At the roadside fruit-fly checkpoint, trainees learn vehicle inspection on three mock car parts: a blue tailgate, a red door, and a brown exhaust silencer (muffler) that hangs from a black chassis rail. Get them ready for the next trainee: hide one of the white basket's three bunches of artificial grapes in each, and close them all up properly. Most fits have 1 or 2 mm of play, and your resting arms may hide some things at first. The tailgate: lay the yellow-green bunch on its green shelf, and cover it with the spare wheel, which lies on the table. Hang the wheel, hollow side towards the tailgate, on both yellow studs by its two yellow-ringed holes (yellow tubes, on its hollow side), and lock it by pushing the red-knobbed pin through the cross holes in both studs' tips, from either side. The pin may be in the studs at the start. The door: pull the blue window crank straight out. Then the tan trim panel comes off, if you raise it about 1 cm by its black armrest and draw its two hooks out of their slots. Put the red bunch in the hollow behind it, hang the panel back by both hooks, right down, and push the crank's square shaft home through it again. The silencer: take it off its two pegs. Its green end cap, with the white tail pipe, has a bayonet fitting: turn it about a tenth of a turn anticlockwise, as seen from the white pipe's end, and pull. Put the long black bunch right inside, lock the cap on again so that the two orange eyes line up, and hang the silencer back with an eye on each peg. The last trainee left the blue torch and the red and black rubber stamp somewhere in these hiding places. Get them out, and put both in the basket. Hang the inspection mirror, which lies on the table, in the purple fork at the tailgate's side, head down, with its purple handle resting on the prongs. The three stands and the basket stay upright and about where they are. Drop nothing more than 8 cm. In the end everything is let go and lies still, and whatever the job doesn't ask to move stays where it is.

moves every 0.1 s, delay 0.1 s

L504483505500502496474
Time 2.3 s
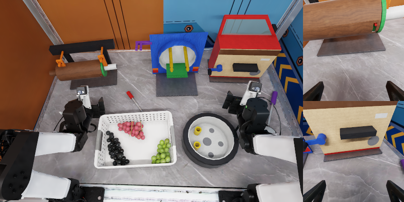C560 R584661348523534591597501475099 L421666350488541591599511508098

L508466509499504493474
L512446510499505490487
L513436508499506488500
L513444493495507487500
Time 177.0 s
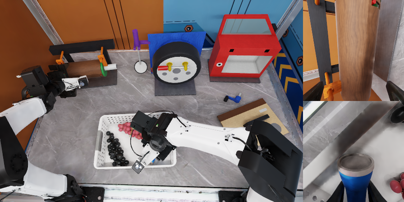C560 R492677292482598495424489564048 L402648371507548587507587451098

R502500500
R502500500
R502500500
R502500500
R502500500
R502500500
R502500500
R502500500
hold
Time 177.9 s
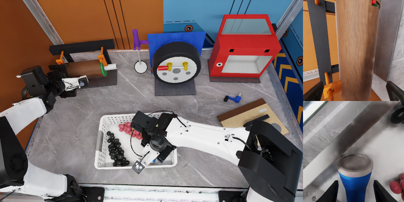C560 R493677292483598495424490564058 L402648371507548587507587451098

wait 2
R505481501500500499500
R509463502
R506451506500506500500
R499444510502512503500
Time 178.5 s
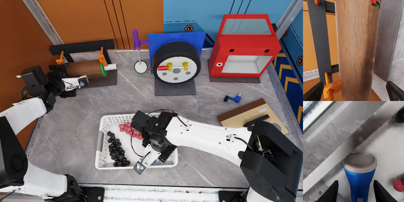C560 R495674291487599493423494564058 L402648371507548587507587451098

R493454514503523503540
R492468514502533502540
R490482515502540502522
R487489516502545503500
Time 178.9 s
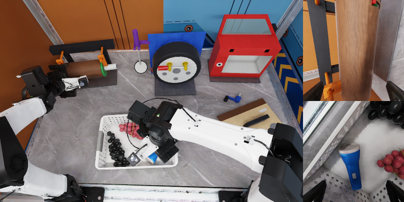C560 R494662295486599499440492580098 L402648371507548587507587451098

R483493518503548504500
R479496519503549506500
R475500518503549507500
R473501518504549509500
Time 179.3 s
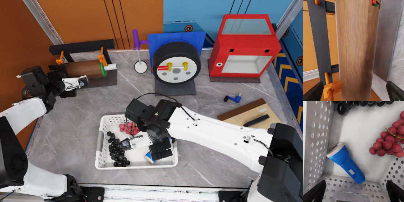C560 R493661298488599506479491597098 L402648371507548587507587451098

R471499520505550511500
R470497521505550513500
R469496521505550515500
R469497521505550516500
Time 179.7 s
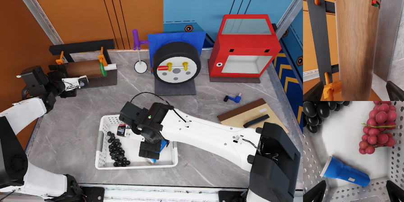C560 R490663300489599513519489598098 L402648371507548587507587451098

R469497520505549517500
R468496520506549518500
R468495521506549520500
R467494521506548521500
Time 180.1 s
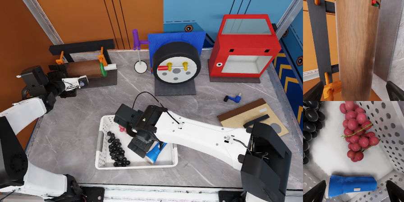C560 R486664303489597521560489580098 L402648371507548587507587451098

R468493521506548522500
R469491521506548523500
R473491518505536519500
R478490515505524515500
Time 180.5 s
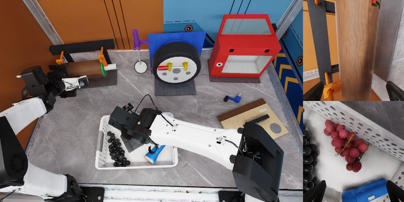C560 R482665306488595529588496547098 L402648371507548587507587451098

R481491513505513512500
R483492511505508509500
R483492510505505508500
R484493510505504507500
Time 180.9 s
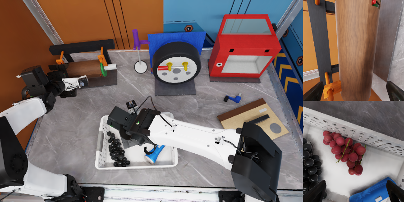C560 R480664307487594532594501535098 L402648371507548587507587451098

R486493509504503506500
R489495506503501505500
R494498503
R498500501
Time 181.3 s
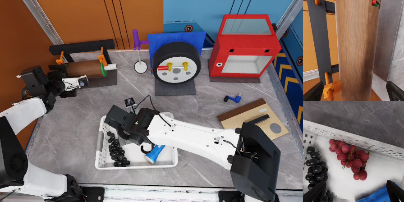C560 R476663310483592536594505532098 L402648371507548587507587451098

hold
R502501499
R502501499
R502502499
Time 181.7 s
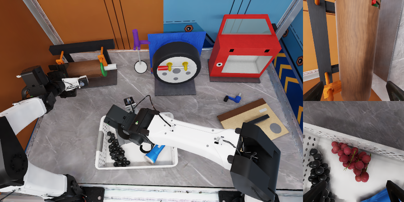C560 R476663310482592536594505532098 L402648371507548587507587451098

R502501499
R502502499
R502502499
R502502499
R502502499
R502501499
R502501499
R502501499
R502501499
R502501499
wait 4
R498513505499501500500
R496527511498501500500
R493538515
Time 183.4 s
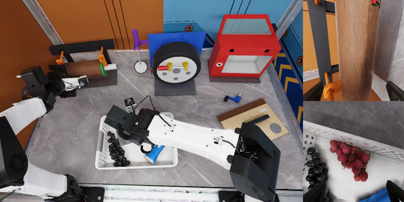C560 R476665310483592536594504533098 L402648371507548587507587451098

R490544517497501501500
R489540518498501503500
R486535518498501504500
R488521513499500505500
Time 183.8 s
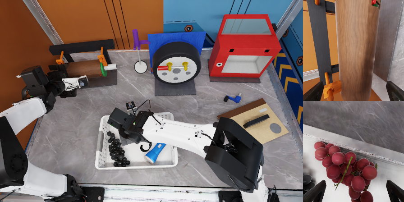C560 R476677313486593533595503532098 L402648371507548587507587451098

R490510509500500505500
R491501506501500505500
R494500505500500504500
R496501504
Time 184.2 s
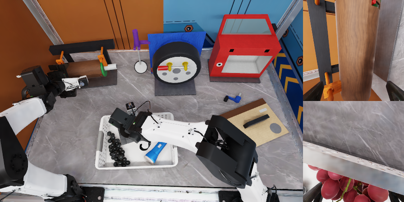C560 R474681315484593533595505532098 L402648371507548587507587451098

R497501504
R497501504
R498502503
R499502501
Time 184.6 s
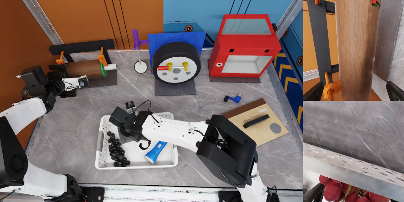C560 R473681316482593533594507532098 L402648371507548587507587451098

R500502500
R501502499500500499460
R501502499500500499460
R501502500500500499460
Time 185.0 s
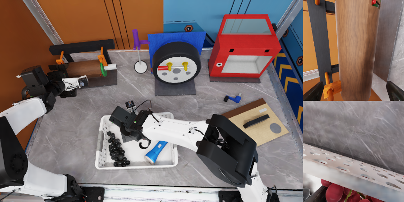C560 R473681316481593532594508532080 L402648371507548587507587451098

R501502500500500499460
R501502500500500499460
R501502500500500499460
R501502500
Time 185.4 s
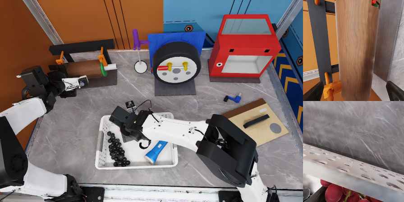C560 R473681316481593532594508532079 L402648371507548587507587451098

R501502500
R501502500
R501502500
R501502500
R501502500
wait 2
R501484500
R502466500
R502449500
R499436501
R498428501502500503490
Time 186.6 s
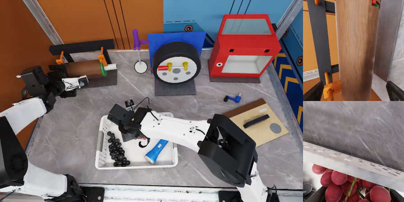C560 R473675316485594530595505532079 L402648371507548587507587451098

R500425501502500503490
R502439500502501503490
R504453499503501504490
R506467498502501503490
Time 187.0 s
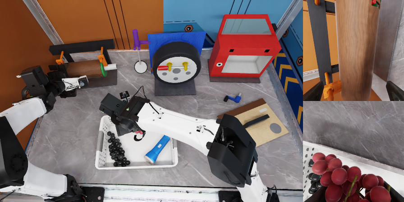C560 R472665316485594530595505532079 L402648371507548587507587451098

R505471499503501504490
R502470500503500505490
R500469501504500506490
R499471501504500506490
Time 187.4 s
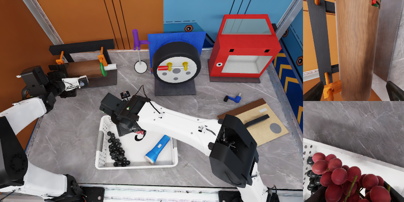C560 R473662316486594530595504532079 L402648371507548587507587451098

R499478501503500504490
R499489501
hold
R499502501
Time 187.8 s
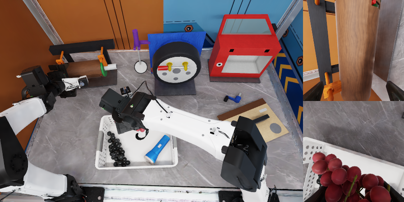C560 R473656316483593532594506532079 L402648371507548587507587451098

R498501501
R498501501
R498501501
R498502501
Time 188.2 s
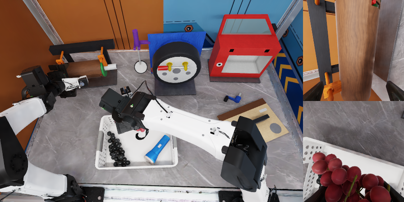C560 R473656316483593532594507532079 L402648371507548587507587451098

R499503500
R499504500
R500504500
R500504500
R500504500
R500504500
R500504500
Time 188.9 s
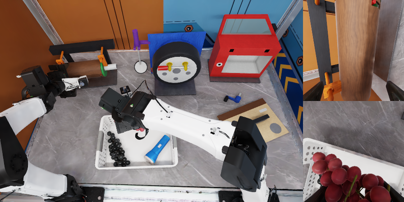C560 R473656316482593533594507532079 L402648371507548587507587451098

R500503500
hold
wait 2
R517481511502502504490
R534462523504504508490
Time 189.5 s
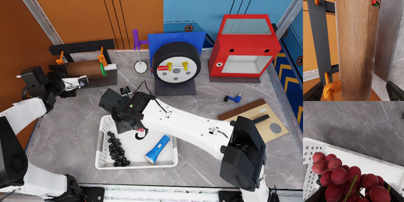C560 R473656316483593532594506532079 L402648371507548587507587451098

R553446529507506511490
R560430530509507515490
R560430527512506517490
R558441524513504517490
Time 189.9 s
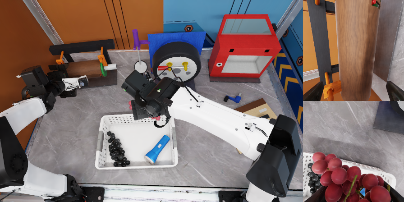C560 R493641327479588542597512523079 L402648371507548587507587451098

R559461530515505515490
R559473537517506515490
R556482545522506515490
R553485550526506515490
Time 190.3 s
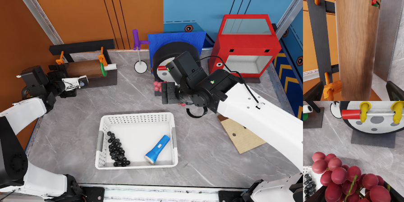C560 R518635337477580555597519513079 L402648371507548587507587451098

R552487550530506513490
R552485549532506512490
R556480542535507509490
R560473537538507507490
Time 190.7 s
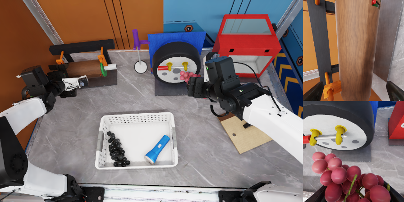C560 R538641348481569570598522505079 L402648371507548587507587451098

R558469533539507504490
R555467532540506502490
R548470533538505499490
R543474534536505497490
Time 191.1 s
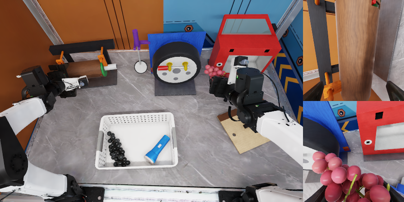C560 R562644356493549587598520496079 L402648371507548587507587451098

R536485538531504496490
R532494539529504495490
R529502537527503495490
R528507535526503495490
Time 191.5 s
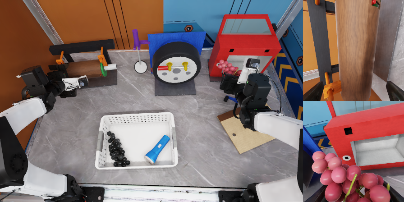C560 R578653369505530595598515490079 L402648371507548587507587451098

R528510526526503494490
R527509521527503494490
R516487515525501495490
R506467511523499497490
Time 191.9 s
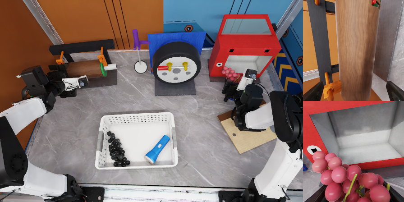C560 R587670373512524596598511484079 L402648371507548587507587451098

R498451508521497498490
R496456506517497499490
R496467503512497499490
R496473502510497499490
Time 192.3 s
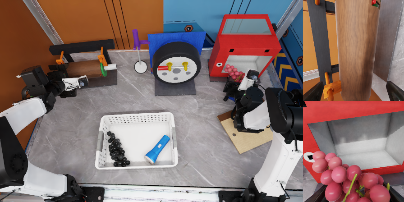C560 R589666375513513598598511485079 L402648371507548587507587451098

R496476502509497499490
R497480501507498500490
R499486500504499500490
R500492500
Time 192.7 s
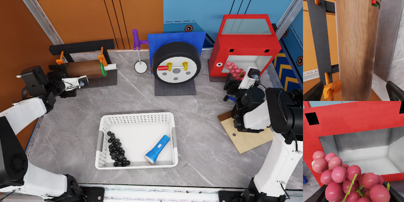C560 R588661376511506599599511488079 L402648371507548587507587451098

hold
R501505499
R501506499
R501506499
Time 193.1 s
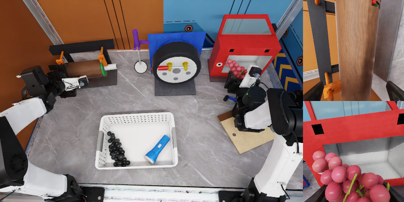C560 R588658376511504599599511489079 L402648371507548587507587451098

R501506499
R501506499
R500506499
R500506500
R500505500
R500505500
R500504500
R500502500
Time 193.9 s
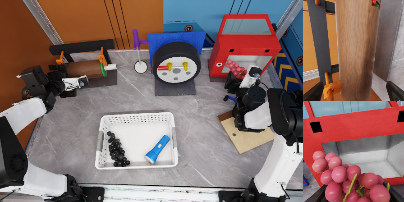C560 R588659376511505599599511489079 L402648371507548587507587451098

R500502500
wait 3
R506503509
R512505517
R517505526
R518505528
R516506528
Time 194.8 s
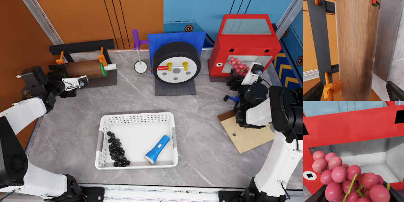C560 R593659382513504599598511487079 L402648371507548587507587451098

R514506528
R513507527497498500490
R512508525497498500490
R511507522
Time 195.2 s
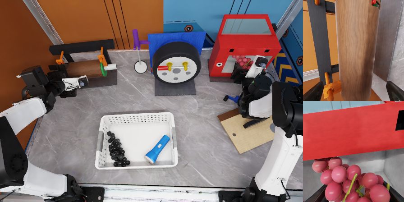C560 R598659390513504599598511487079 L402648371507548587507587451098

R511506521499498500490
R509508519
R507509517
R504512512
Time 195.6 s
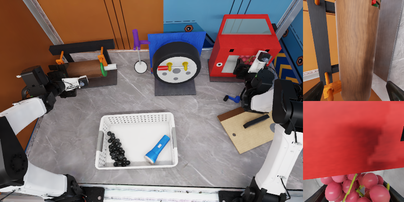C560 R602659396513503599598511487079 L402648371507548587507587451098

R501513507
R500511504
R500507503
R500502503
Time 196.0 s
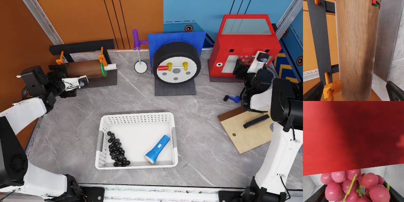C560 R602662397512505599599512487079 L402648371507548587507587451098

R500500503
R500500503
R500500503
hold
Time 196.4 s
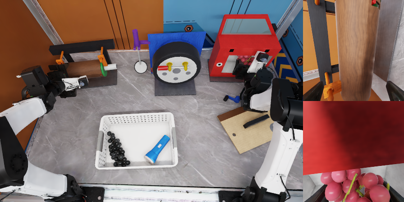C560 R602663398511505599599512488079 L402648371507548587507587451098

hold
R500499500500500500522
R501499500500500500522
R501499500500500500519
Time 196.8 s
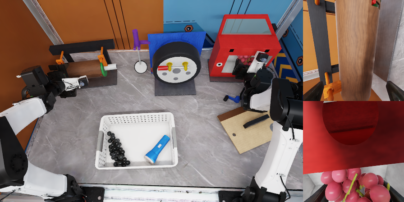C560 R602663398511505599599512488098 L402648371507548587507587451098

hold
hold
hold
hold
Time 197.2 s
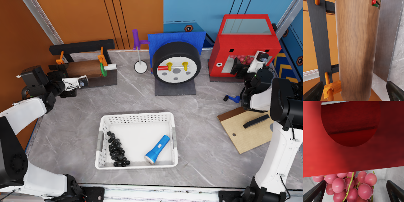C560 R602663398511505599599512489098 L402648371507548587507587451098

hold
hold
hold
hold
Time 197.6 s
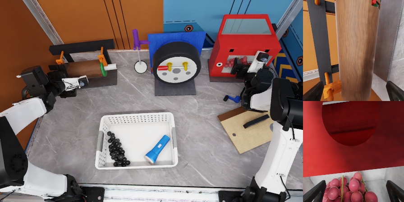C560 R603663398511505599599512489098 L402648371507548587507587451098

hold
R499498494501500500500
R499495488
R499495482
R498492479
R498483480504500499500
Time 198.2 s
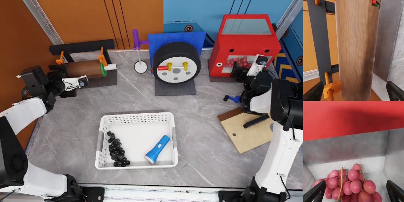C560 R602667394511508599599512488098 L402648371507548587507587451098

R497477480506500499500
R496477474506500499500
R496479467505500499500
R496482461504500499500
